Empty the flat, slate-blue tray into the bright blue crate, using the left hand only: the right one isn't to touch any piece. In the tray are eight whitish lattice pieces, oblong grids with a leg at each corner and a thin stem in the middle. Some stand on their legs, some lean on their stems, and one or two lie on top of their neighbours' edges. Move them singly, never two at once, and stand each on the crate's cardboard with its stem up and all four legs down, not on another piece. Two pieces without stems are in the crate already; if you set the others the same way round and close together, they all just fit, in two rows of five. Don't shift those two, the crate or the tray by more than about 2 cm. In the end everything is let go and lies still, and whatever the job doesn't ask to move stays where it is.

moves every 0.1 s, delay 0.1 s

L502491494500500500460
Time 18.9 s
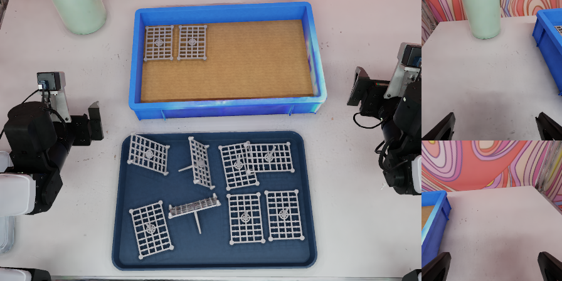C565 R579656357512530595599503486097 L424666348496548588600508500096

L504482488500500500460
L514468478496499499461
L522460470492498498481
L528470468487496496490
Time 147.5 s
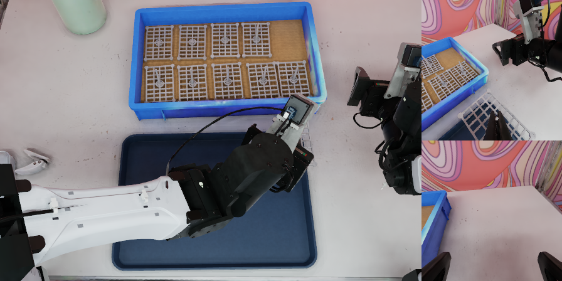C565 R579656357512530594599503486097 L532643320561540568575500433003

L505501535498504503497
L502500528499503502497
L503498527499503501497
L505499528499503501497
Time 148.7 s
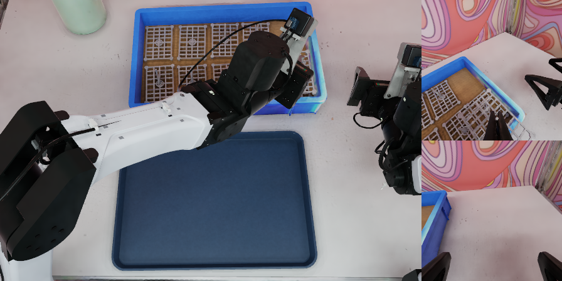C565 R579656357512530594599503486097 L535640354561541568574500433004

L506501537499503501497
L503502527
L501504528498502501497
L503505529498503502497
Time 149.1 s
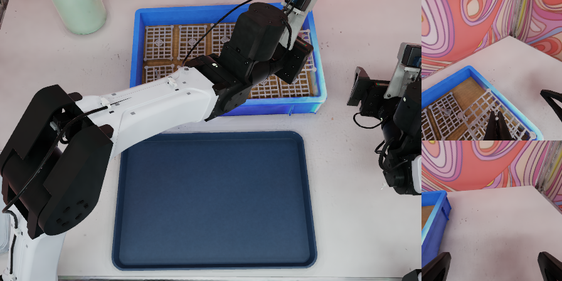C565 R579656357512530594599503486097 L536640366561541567574501432004

L507503537498503501497
L504505526498502501497
L501510527497502502497
L502513526497502502497
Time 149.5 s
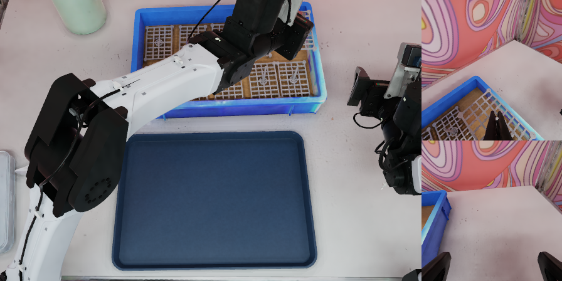C565 R579656357512530594599503486097 L538639378562540567573500432004

L505511529498503501497
L502512520498502502497
L500514514497502502497
L502513511497502502497
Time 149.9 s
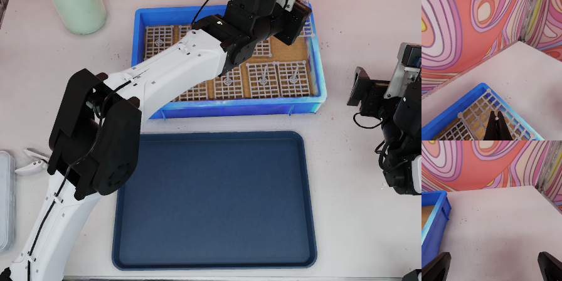C565 R579656357512530594599503486097 L539642387562541567573500432004

L504512511
L503512510
L501513508
L500513505
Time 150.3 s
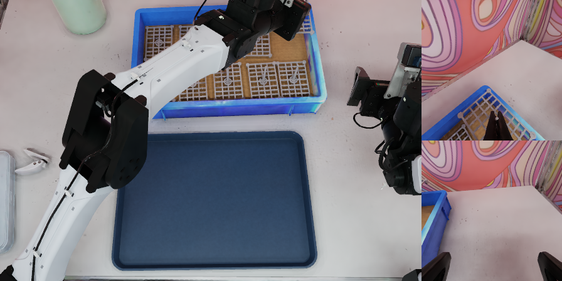C565 R579656357512530594599503486097 L540644390563541566573500431004

L501512503
L501512502
L502512502
L501509502
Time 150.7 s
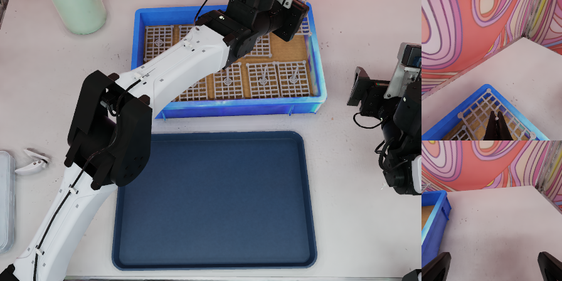C565 R579656357512530594599503486097 L539647392562543566572500431004

L501506501
L501502501
hold
hold
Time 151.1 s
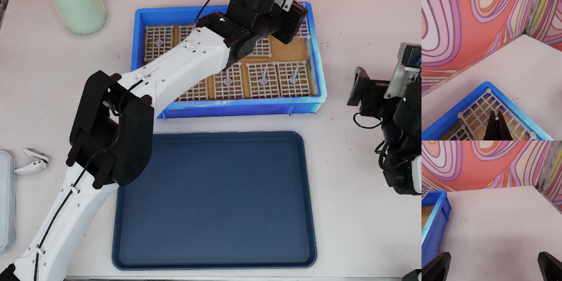C565 R579656357512530594599503486097 L539649392562544565572500431004

hold
hold
hold
hold
hold
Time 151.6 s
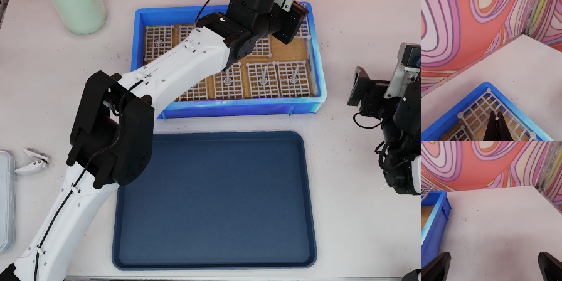C565 R579656357512530594599503486097 L540649392563544565572500430004

L499508501
L499516500
L498524500
L497532499499500500497
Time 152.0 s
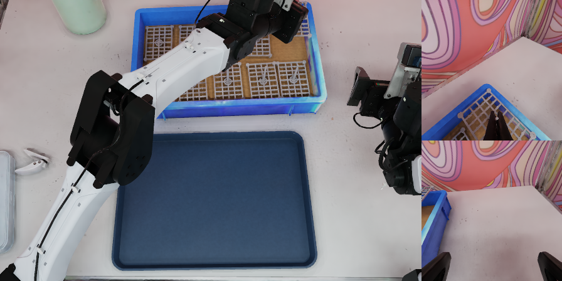C565 R579656357512530594599503486097 L540650393563542565572500430004

L498531498
L499522498
L499517498
L500514498
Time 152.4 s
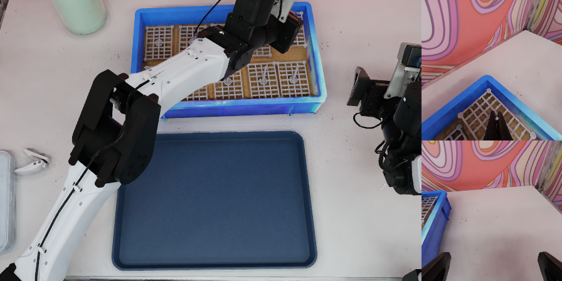C565 R579656357512530594599503486097 L539657393563542565572500430004

L499516498
L499519498
L498522497
L498523497497499501497
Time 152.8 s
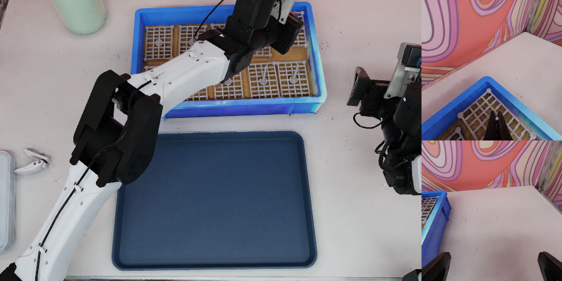C565 R579656357512530594599503486097 L540658393564540566572500430004

L498520497
L498516497
L498513496
L498511496
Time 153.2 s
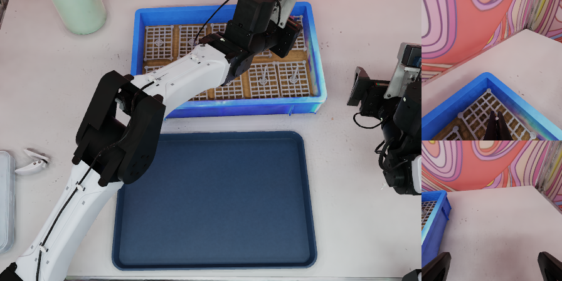C565 R579656357512530594599503486097 L540660393564541565572500430004

L497511496
L497510497
L498508497
L499502499
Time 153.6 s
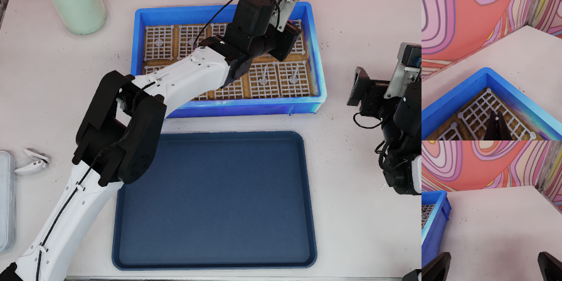C565 R579656357512530594599503486097 L539663393563542565572500430004

hold
hold
L500499499500500500526
L500499499500500500526
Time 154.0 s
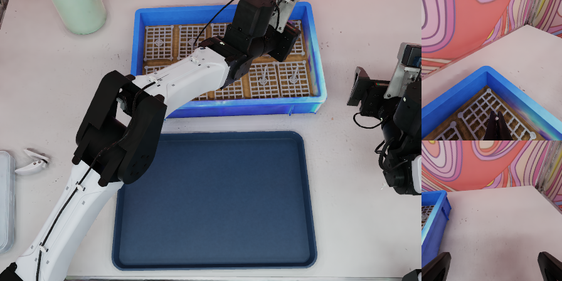C565 R579656357512530594599503486097 L539663392563542565572499430007

L500499499500500500519
L501496500
L501496500
L501496500
L496487497
L492478492502501499500
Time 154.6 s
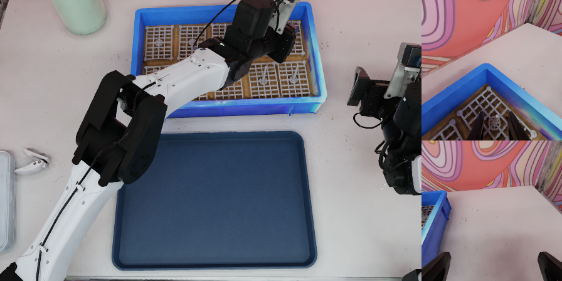C565 R579656357512530594599503486097 L539665392563543565572499430028

L480463483500499501500
L471441478501497501500
L467429480502495500500
L464433483502494500500
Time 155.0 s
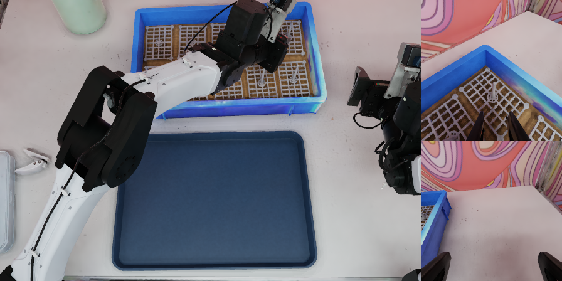C565 R579656357512530594599503486097 L533662385561549562572498431028

L462451483499493502500
L471479487497494503500
L469493485494493505500
L466495483493493505500
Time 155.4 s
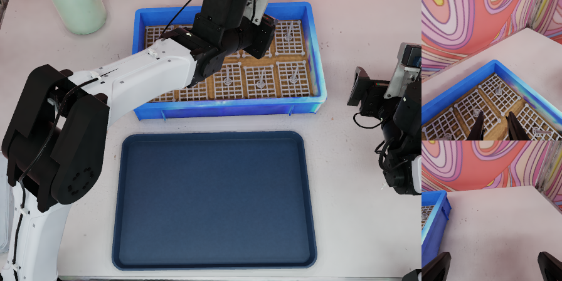C565 R579656357512530594599503486097 L523646381558547566576499435028

L458490478493492506500
L466481485496494504500
L466477486497493503500
L464482484496493503500
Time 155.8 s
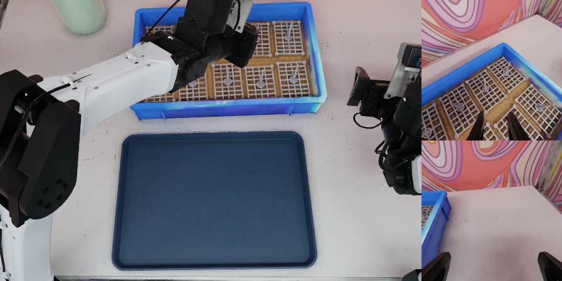C565 R579656357512530594599503486097 L514646375551555566579499439028

L456492478493492505500
L465494484494493504500
L465493485495493504500
L463494482494493504500
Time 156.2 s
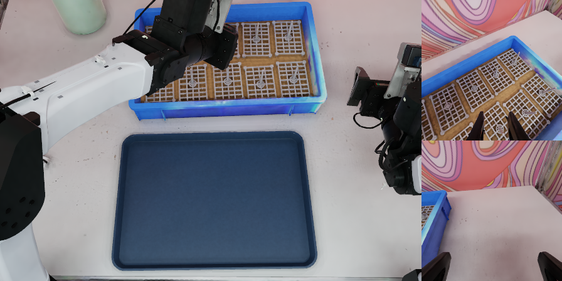C565 R579656357512530594599503486097 L503643371546559567583499444028

L456497477492492505500
L465494483495493504500
L465493483495493504500
L463497481494493504500
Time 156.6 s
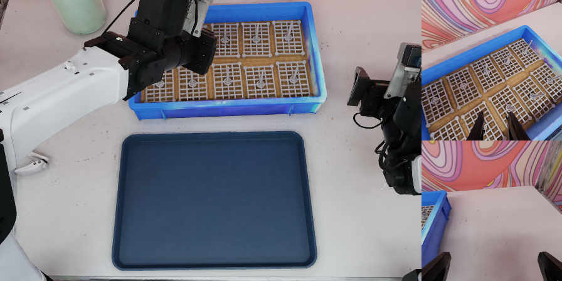C565 R579656357512530594599503486097 L493642366539564566587499450028

L455500476492492505500
L463498482493493504500
L464496481494494504500
L464498479493494504500
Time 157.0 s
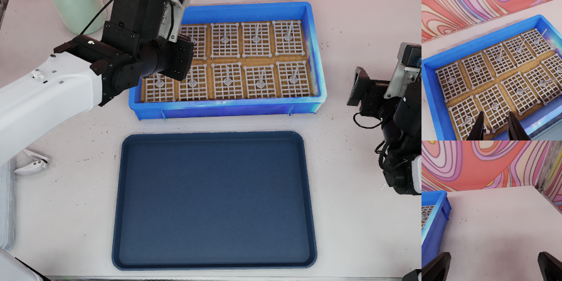C565 R579656357512530594599503486097 L482641362533568565590499456028

L456501475491493505500
L465499480493494504500
L466499479493495504540
L464501476493495504540
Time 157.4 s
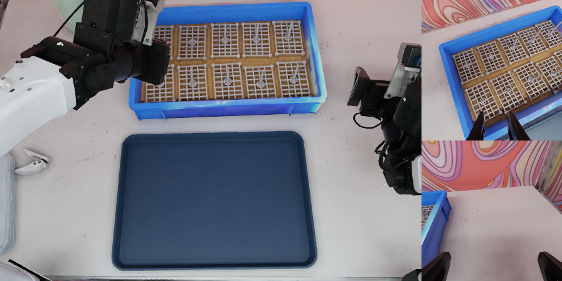C565 R579656357512530594599503486097 L471640358527572563592499462038

L457503472491495504540
L466501478493496503528
L469500478493497503519
L470502476493499503505
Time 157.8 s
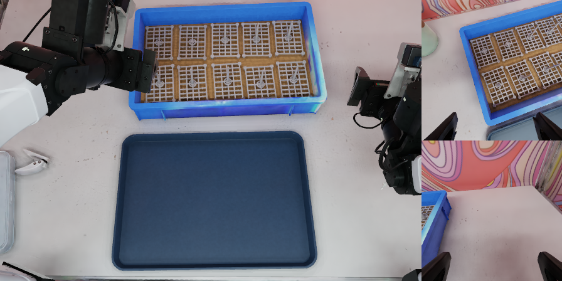C565 R579656357512530594599503486097 L459640353520576562595499470093

L468503474493499503500
L475502479494500503500
L482501481495502502500
L485502483495503502500
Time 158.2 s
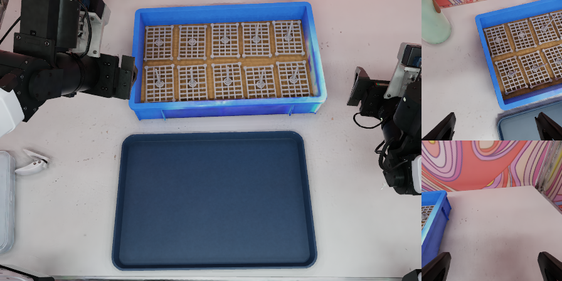C565 R579656357512530594599503486097 L450640349516579560597500474095

L484503482495502501500
L485501484496502501500
L490501485497503501500
L492501486497503501500
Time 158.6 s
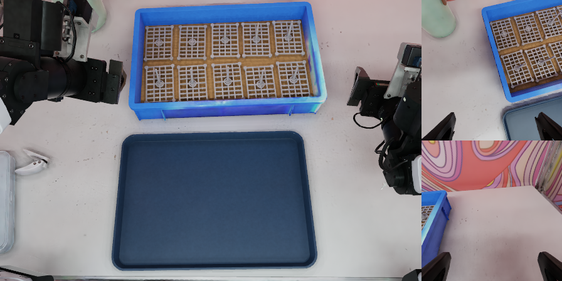C565 R579656357512530594599503486097 L445640347515580558597500475095

L493502487497503501500
L492502488498503501500
L492502488498503501500
L494502489498503501500
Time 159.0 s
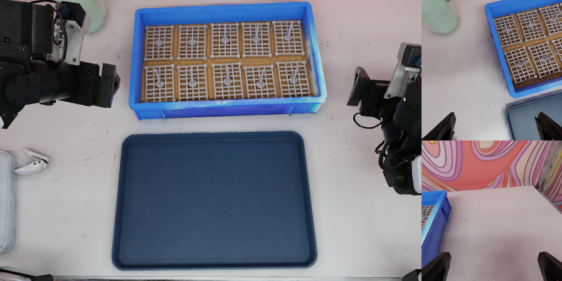C565 R579656357512530594599503486097 L442641345515581557597500475095

L497500491498503501500
L500500492498503501500
L500500492498503501500
L500500492498503500500
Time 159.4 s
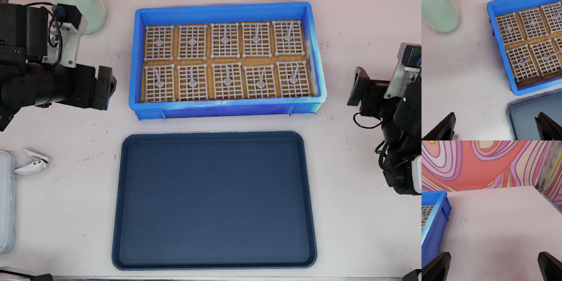C565 R579656357512530594599503486097 L441641344515581557597500475095

L500500492498503500500
L500500494
L500501496
L500502498
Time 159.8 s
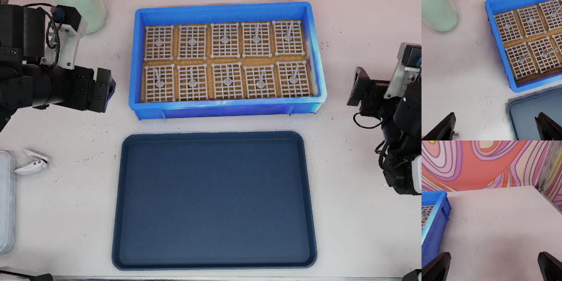C565 R579656357512530594599503486097 L441640343516581556596500473095

hold
hold
hold
hold
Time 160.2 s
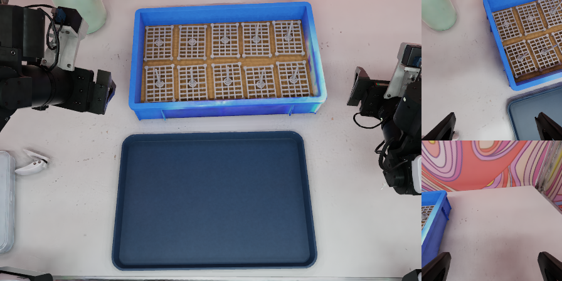C565 R579656357512530594599503486097 L441641342516582555596500472095

hold
hold
hold
hold
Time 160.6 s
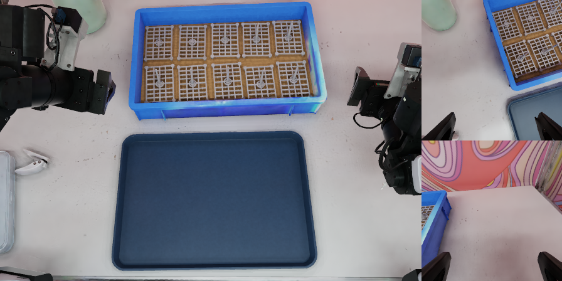C565 R579656357512530594599503486097 L441641342516582555596500472095

hold
hold
hold
hold
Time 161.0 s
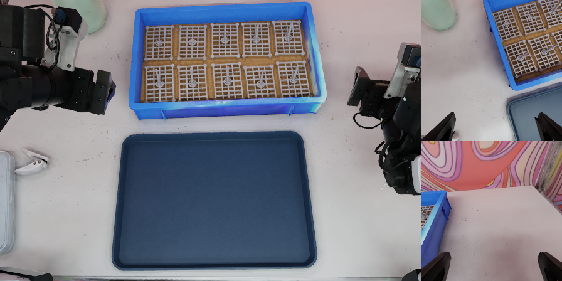C565 R579656357512530594599503486097 L441641342516582555596500472095

hold
hold
hold
hold
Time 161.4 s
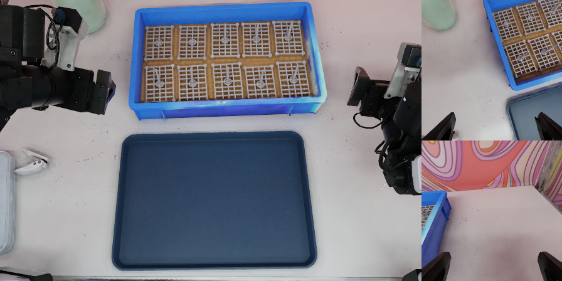C565 R579656357512530594599503486097 L441641342516582555596500472095

done
